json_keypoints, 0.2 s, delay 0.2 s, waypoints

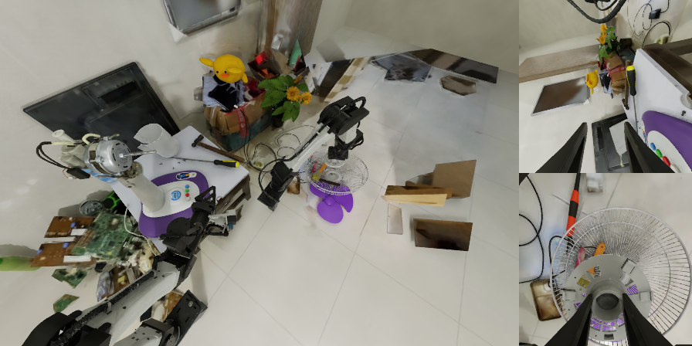R -157 -723 -108, -1 -34 -94, -91 -39 15, 39. L 149 -88 153, 37 -92 -16, 11 22 -97, 49. Camera -120 0 700, 29 -40 -87, -81 -58 0
{"right": {"points": [-156.4, -681.7, 5.0, -130.2, -711.2, -112.1, -184.4, -734.1, -103.4]}, "left": {"points": [105.1, 22.2, 172.3, 152.9, -80.3, 119.3, 145.5, -95.1, 186.0]}}

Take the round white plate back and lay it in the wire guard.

{"right": {"points": [-208.0, -687.1, -106.6, -206.1, -725.5, -220.7, -224.8, -731.9, -217.1]}, "left": {"points": [103.8, 21.6, 172.4, 152.3, -80.3, 118.9, 145.1, -95.5, 186.5]}}
